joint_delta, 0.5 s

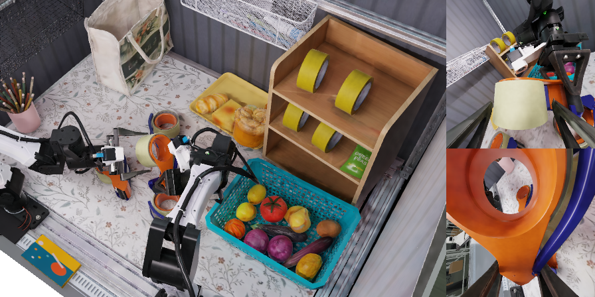R joints 16 84 68 -68 -51 -34, 216 -103 185, -15 77 -62, 75 -32 -58, 46. L joints -56 73 29 42 -4 34, 239 -22 234, 63 -78 -1, -65 -51 -56, 90. Camera -249 -593 1248, 49 33 -81, 55 -83 -1

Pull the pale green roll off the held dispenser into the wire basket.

R500500500500500500455 L530572512601544501500
